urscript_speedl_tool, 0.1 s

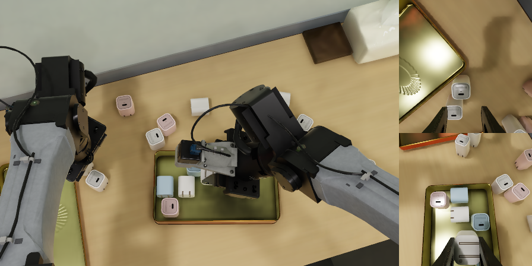R 16 749 185, -61 79 4, 4 -2 100, 29. L -210 758 219, -16 98 10, 46 -2 89, 41. Camera 838, 0 95 32, 100 0 0

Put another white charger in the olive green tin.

speedl(in_tool([0.000, 0.000, 0.000, 0.00, 0.00, 0.00]), a=5) # right
rq_move(203) # right
speedl(in_tool([0.001, 0.001, -0.004, 0.00, 0.00, 0.00]), a=5) # left
rq_move(139) # left
